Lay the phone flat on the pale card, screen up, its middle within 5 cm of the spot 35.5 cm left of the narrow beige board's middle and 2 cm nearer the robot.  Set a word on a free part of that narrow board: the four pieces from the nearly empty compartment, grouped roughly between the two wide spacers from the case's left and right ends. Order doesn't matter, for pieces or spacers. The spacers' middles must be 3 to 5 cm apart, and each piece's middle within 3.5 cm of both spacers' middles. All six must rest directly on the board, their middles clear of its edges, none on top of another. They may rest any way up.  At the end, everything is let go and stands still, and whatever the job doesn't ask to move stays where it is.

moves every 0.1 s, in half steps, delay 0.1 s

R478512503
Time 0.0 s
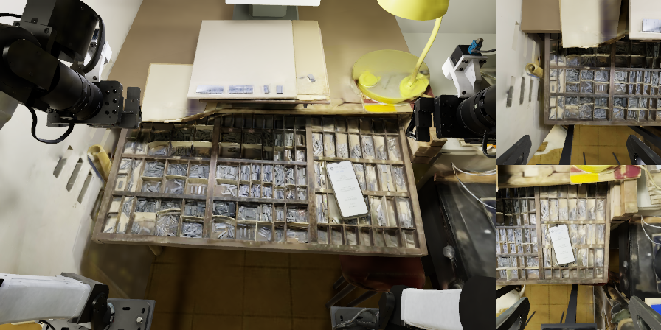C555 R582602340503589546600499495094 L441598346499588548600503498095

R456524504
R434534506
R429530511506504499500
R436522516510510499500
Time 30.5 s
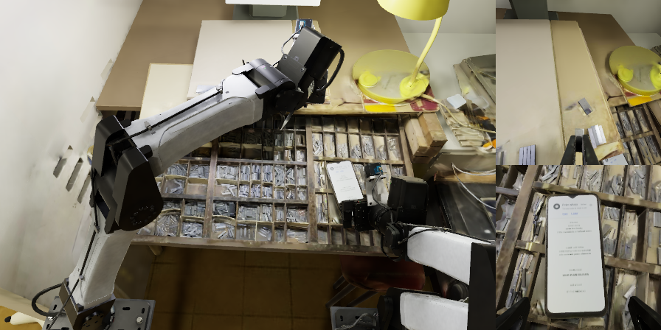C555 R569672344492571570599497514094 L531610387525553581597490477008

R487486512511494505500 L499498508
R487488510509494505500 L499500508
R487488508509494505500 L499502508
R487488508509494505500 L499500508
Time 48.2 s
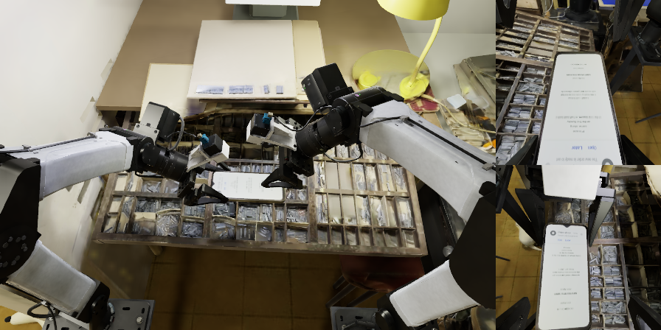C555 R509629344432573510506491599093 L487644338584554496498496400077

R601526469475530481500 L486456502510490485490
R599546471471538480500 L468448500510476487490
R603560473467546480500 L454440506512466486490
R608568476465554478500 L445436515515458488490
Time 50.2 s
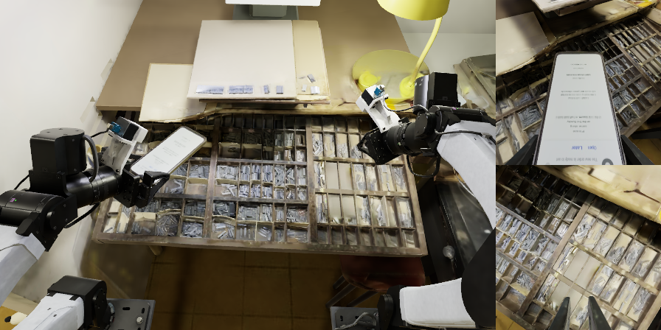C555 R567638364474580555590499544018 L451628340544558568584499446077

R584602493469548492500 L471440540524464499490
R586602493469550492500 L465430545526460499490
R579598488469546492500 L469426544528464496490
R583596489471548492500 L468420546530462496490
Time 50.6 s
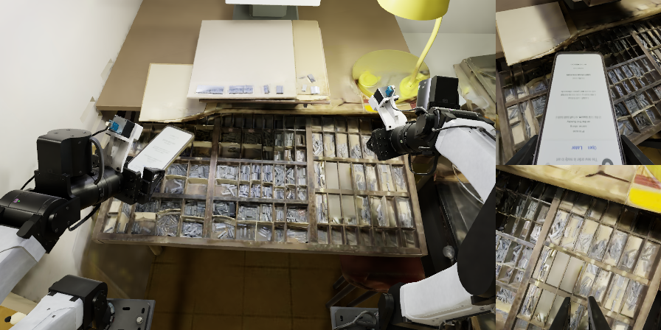C555 R574644368482581556595501530018 L448629342532561573591501459077

R588594493473552491500 L466418551530460496490
R579586490473546491500 L472418548530466496490
R579596490473544491500 L473418556530466496490
R578596492475540491500 L474420562532466496490
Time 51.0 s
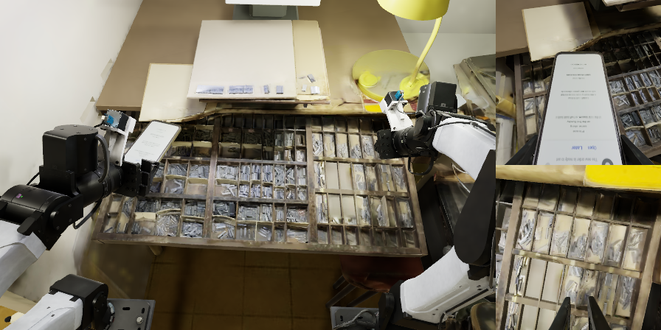C555 R583652373491583554599502513018 L444628345519562576596503474077

R567584485477534491500 L481420557532474496490
R558586478477526491500 L486424576533480494490
R547584472479520491500 L490424596535484493490
R543582470479516491500 L495424601535486493490
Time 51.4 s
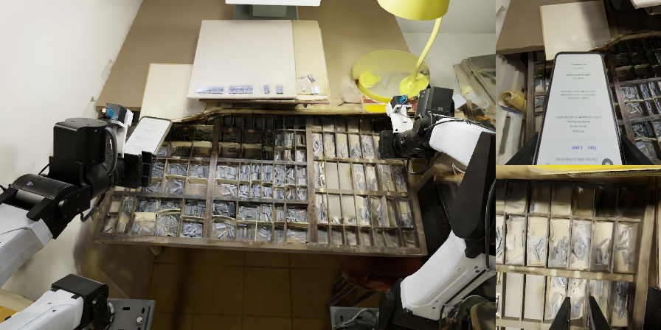C555 R588659377497584554600502503018 L442629350509563577599505484077

R535576461477514493500 L498422611537490493490
R530566454475514493500 L499420615539492493490
R526560448475512493500 L500416627541494491490
R525560446473512493500 L501416605539498491490
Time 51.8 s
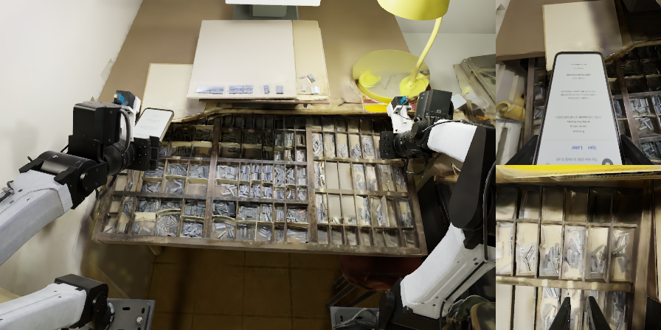C555 R590661379498583556600501502018 L442633363505565576599506489077

R525562444473512493500 L503418604539500493490
R523562443471512494500 L506420608539502493490
R523562443471512494500 L508424624537502493490
R523562443471512494500 L507424604536502495490
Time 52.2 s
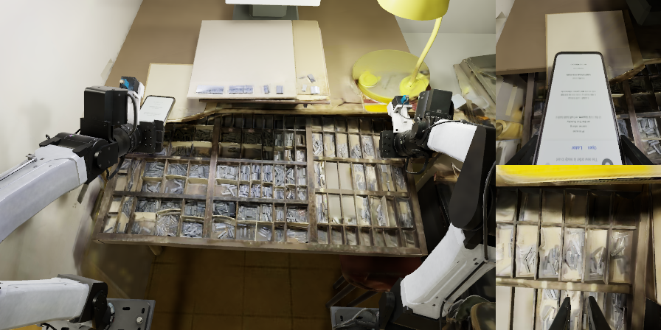C555 R590661380498582557600501502018 L442634373504564577599505491077

R523562443471512494500 L505432600536502495490
R523562443471512494500 L505438602538504495490
R523562443471512494500 L504446606536504497490
R523564443471512494500 L503464604536502497490
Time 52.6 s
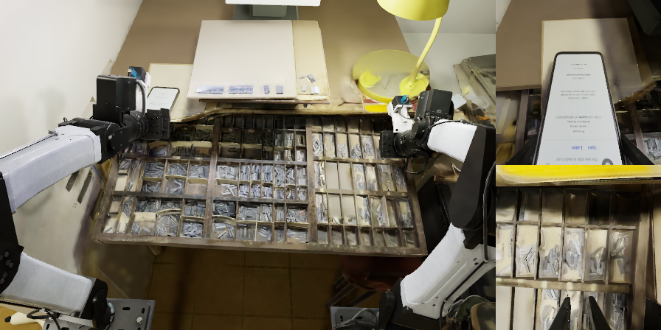C555 R591662380498583556600501502018 L443638386504563577600504491077

R519560443473512495500 L505470598536504497490
R514548452477508497500 L504456582536504497490
R509532463481506496500 L501462572534504498490
R510526468485506496500 L500472561528502498490
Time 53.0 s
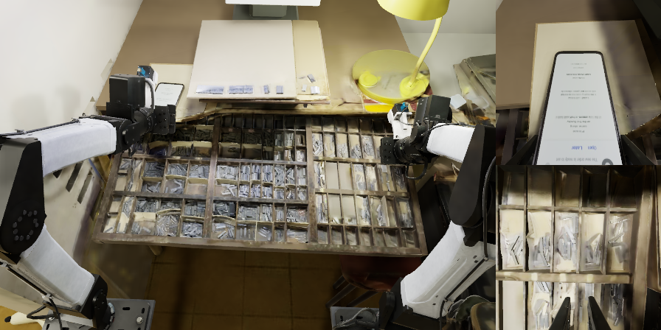C555 R592666376500586552600500499018 L444643393505561579599504491077

R508526469485506496500 L499480559526502499490
R508526469486506498500 L498478551524502499490
R508526469486506498500 L495484539520502499490
R506526469486506498500 L494488531516502500490
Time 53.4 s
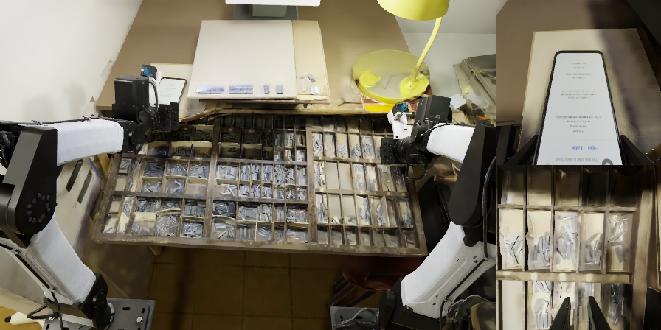C555 R592666376501586552600500499018 L444645399505556583599504491077

R508526469486506498500 L493492525514502500490
R508526469486506498500 L493494523512502500490
R506526469486506498500 L492494517510502501490
R506526469486506498500 L492498515510502501490
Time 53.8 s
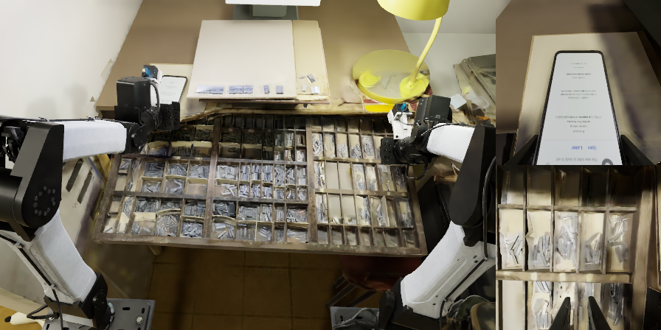C555 R592666376501586552600500499018 L445645401506554584599504491077

R508526469486506498500 L492504513508502499490
R508526469486506498500 L491510511508502499490
R508526469486506498500 L491510507506502499490
R508526469486506498500 L491510505
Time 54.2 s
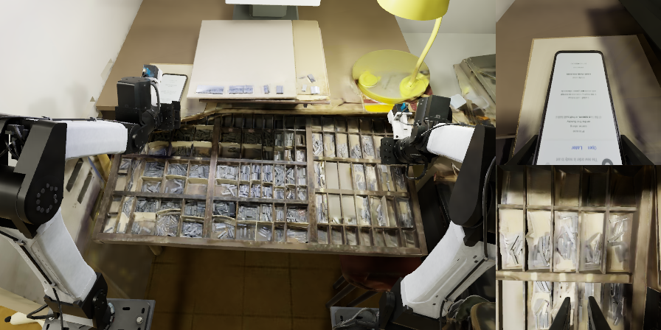C555 R592666376501586552600500499018 L445645402506551586599504491077

R508526469486506498500 L490510503
R507524473486504498500 L492510501
R504516481490502497500 L492512501
R501510490494502499500 L492510501
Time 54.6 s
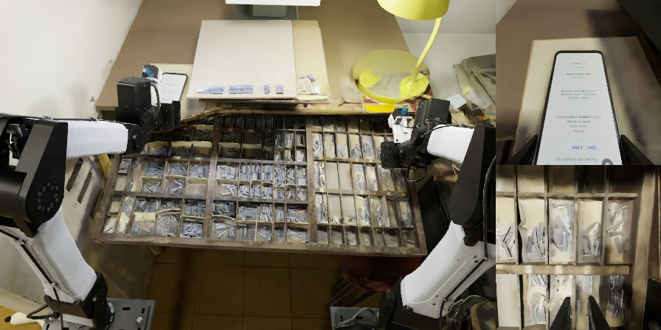C555 R593668373502588548600499497018 L445645402506551586599504491077

R501504494 L492510501
R499504496 L492510501
R499504496 L492510501
R498504498 L492512501
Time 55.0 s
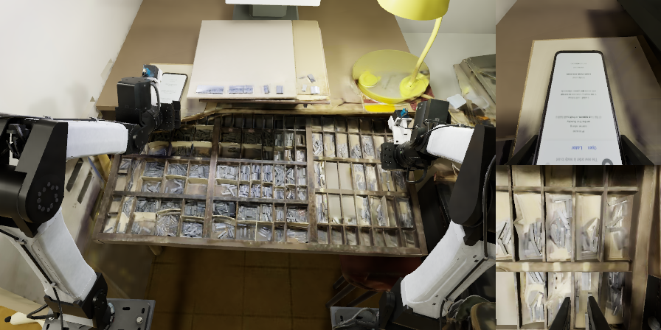C555 R593668373503588547600499497018 L445645402506551586599504491077

R498504498 L492510501
R500504498 L492510499
R498504498 L494510497
R498504496 L494510497
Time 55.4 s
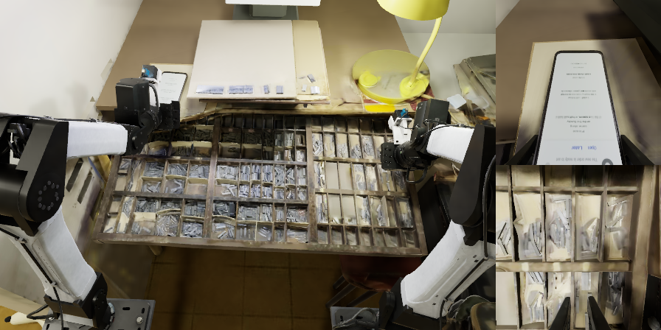C555 R593668373503588547600499497018 L444645403507549587599504490077

R498504498 L494510497
R498504498 L494512497
R498504498 L494510497
R498504498 L494510497
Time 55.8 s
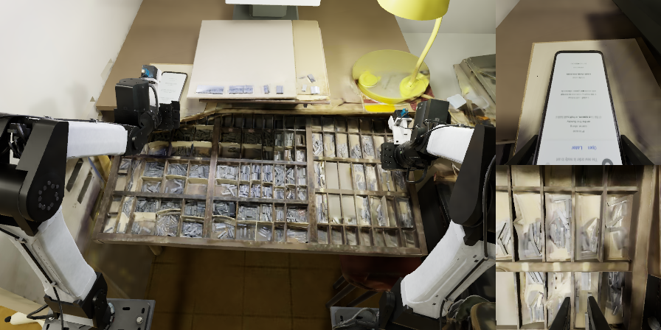C555 R593668373503588546600499497018 L444645403507549587599504490077

R498504498 L494510497
R498504498 L494510497
L494512497
L496510497
L496510497
L496510497
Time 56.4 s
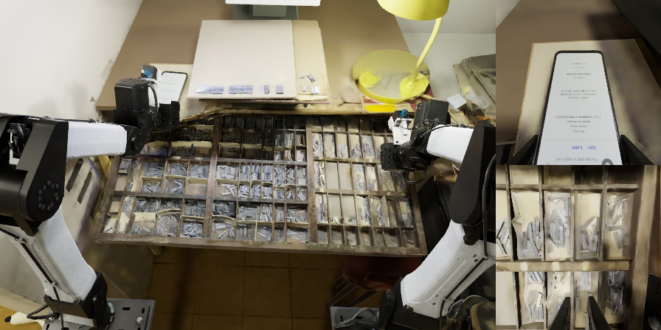C555 R593669372503589546600499496018 L444645403507549587599504489077

L496510497
L496510497
L496510497
L496510497
L496510497
L496510497
L496510497
L496510499
L496510499
L498510496496498501518
L498510496496498501518
L498510496496498501514
L503510496
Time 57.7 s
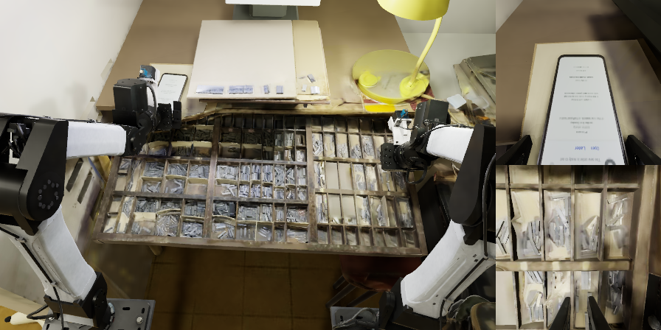C555 R593669372503589546600499496018 L443645403507548587599504490093

L505510495
L505510495
L505488489
L504466485
L500442468
L498418454
L499418464
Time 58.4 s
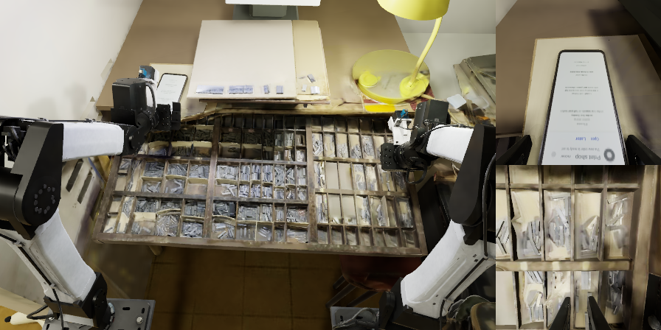C555 R593669372503589546600499496018 L443645400506553585599504490094

L496410456508502499500
L493414446510502499500
L493422444510502499500
L495410442514502498500
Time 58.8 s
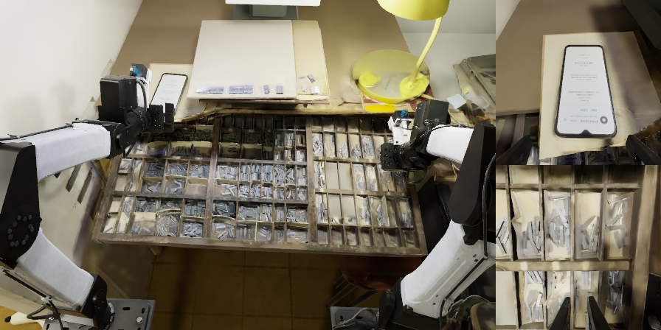C555 R593669372503589546600499496018 L441639392505556583599504491094

L495408446516502498500
L495416446514502498500
L500428466514502498500
L506444485512504498500
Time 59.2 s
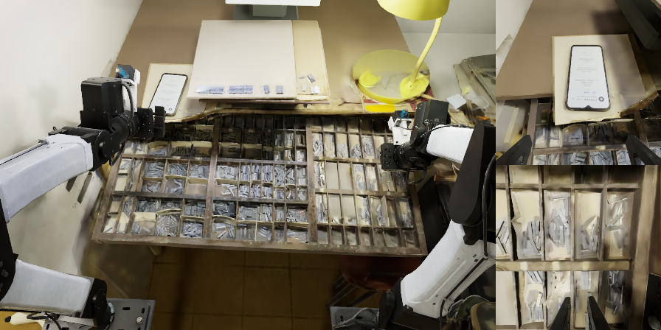C555 R593669372503589546600499496018 L438631382505554584600504492094

R508510501 L510458497512504498500
R514522502 L510460501512504498500
R513530506 L511456505514504498500
R511530511 L511452507516504498500
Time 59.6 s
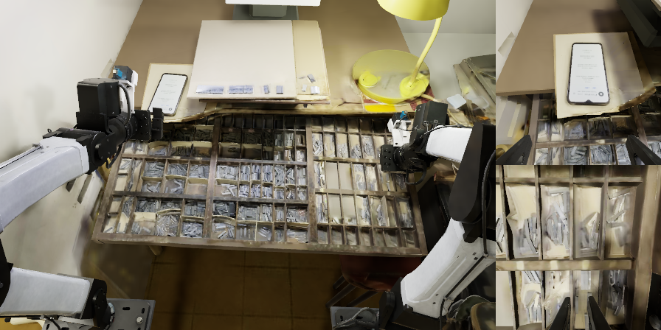C555 R594672372503590544600499496018 L438631381505556583600504492094

R508514515506498497500 L511450507516504498500
R507508519508498497500 L511450507516504498500
R507504521510498497500 L511450507516504498500
R507508519508498497500 L511450507516504498500
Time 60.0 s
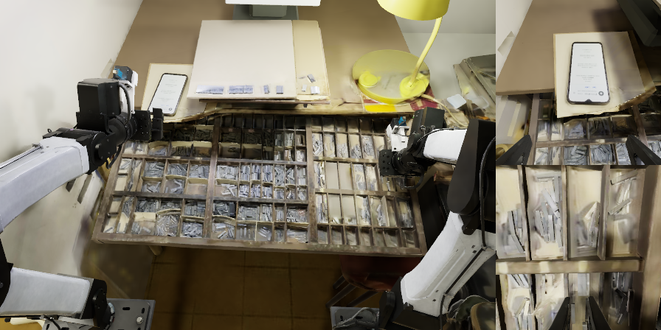C555 R595676372503590543600499495018 L438632381504556583600504492094

R506512517506498497500 L511450507516504498500
R506512517506498497500 L511450507516504498500
R506508517506498497500 L509454507514504498500
R506504517508496497500 L507464509512502498500
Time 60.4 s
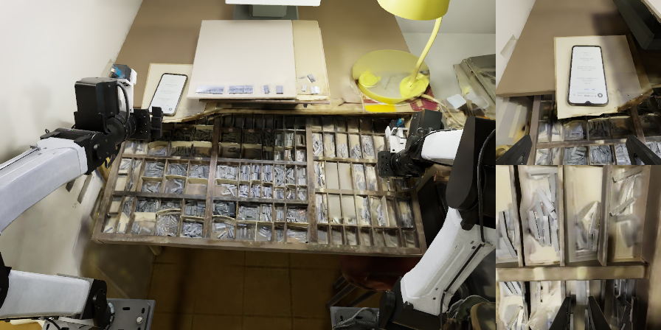C555 R595678373503590543600499495018 L438629380505554584600504492094

R504500514506496497500 L505476509508502501500
R503500510 L505480509506502501500
R503502508 L505482509506502501500
R503502508 L503482510506502501500
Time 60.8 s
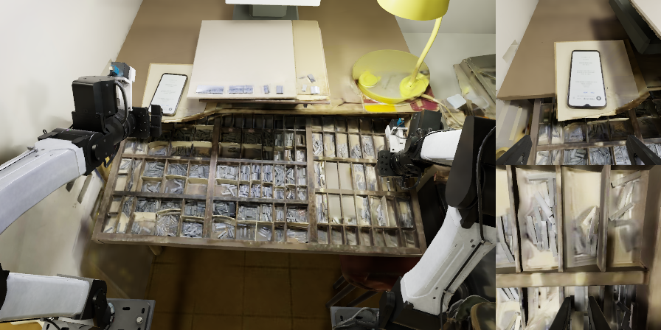C555 R595678374503589545600499495018 L438628380505553585600504491094

R503502508 L503482510506502499500
R503502508 L503482510506502499500
R503502508 L505482509506502499500
R503502506 L505482509506502501500
L505482509506500501500
L503482510506500501500
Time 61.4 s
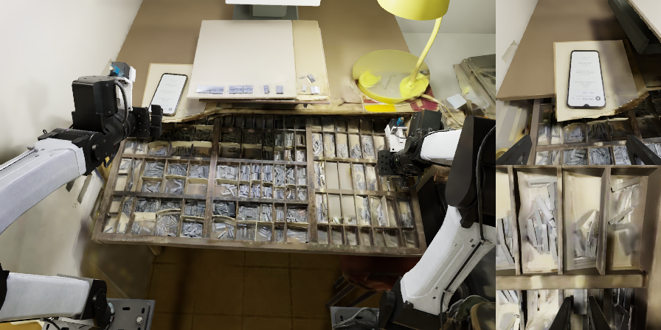C555 R595678374503589546600498496018 L438628380506553585599504491094

L503482510506500501500
L503482510506500499500
L503482510506500499500
L503482510506500499500
L503482510506500501500
L503482510506500501500
L501484508
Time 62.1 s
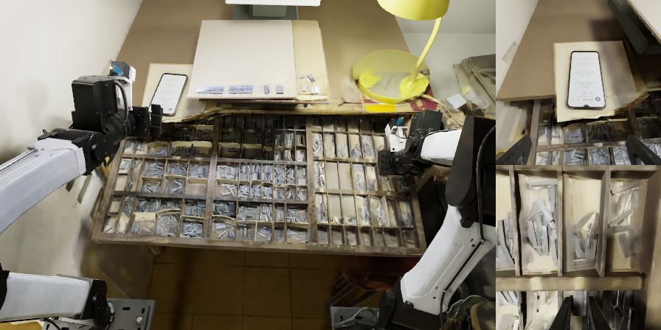C555 R595678375503589546600498497018 L438627381506552585599504491094

L501486508
L503488506
L503488506
L501488506
L503488506
L501488506
L501488506
L503488506
L503488506
L501488506
L501488506
L501488506
R500502500500502500495 L503488506
R500502500500502500495 L503488506
R500502498500502500493 L501488506
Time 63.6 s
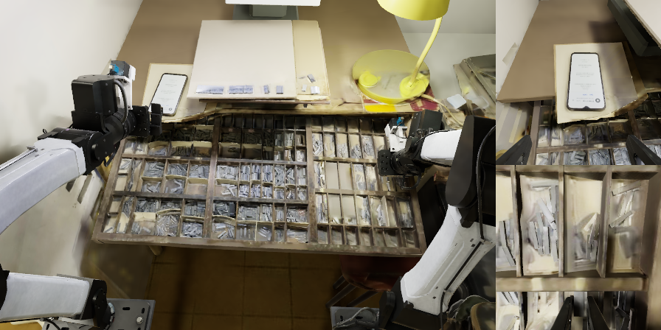C555 R595678375502588547600499497015 L438627381506552585599504491094

R500502498498502500494 L501490506
R499502496498502500495 L503490506
R501502496498502500495 L501492504
R501502496498502500495 L502492504
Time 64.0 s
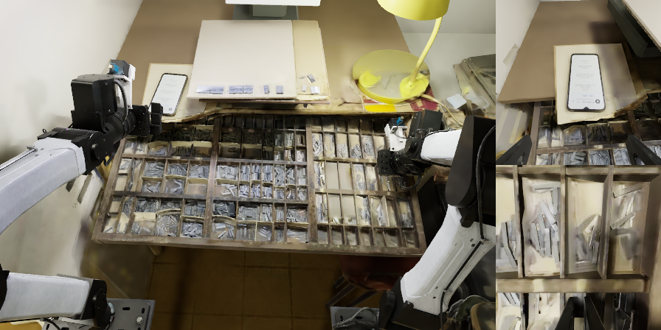C555 R595678375502588547600499497011 L438627381506551586599504491094

R501480496504502498506 L501492504
R502458498508502497500 L501492504
R499428494510502497500 L502492504
R497398490510502497500 L501492504
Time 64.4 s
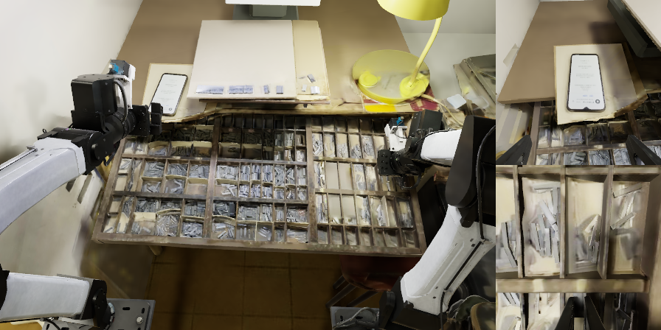C555 R595678375502588547600499497011 L438627381506551586599504491094

R482364484510502497500 L501492504
R467348480508502497500 L501492504
R444346475 L502492504
R423350466502502500500 L501492504
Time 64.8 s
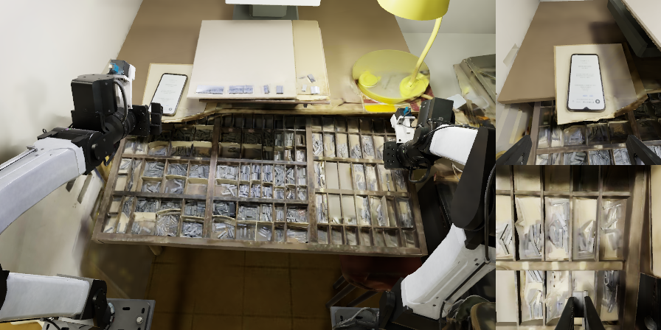C555 R593664373504587548600498497011 L438626381506551586599504491094

R411358453498504500500 L502494504
R414362446494506503500 L502494504
R418362446496510502500 L502494504
R420362444498510502500 L502494504
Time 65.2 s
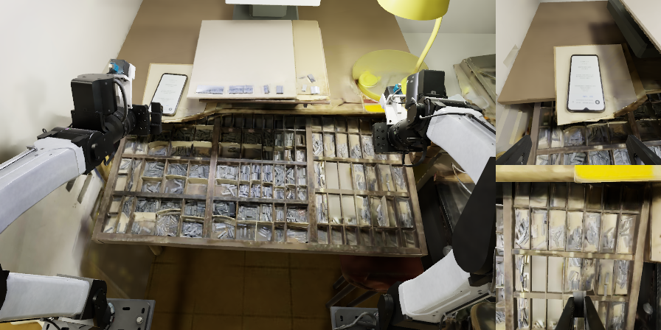C555 R579645369502588548600498501011 L439626381506551586599504491094

R420362446502512502500 L502496504
R423360447504512501500 L502496502
R425358453508512501500 L502496502
R430356457512512500500 L502496502
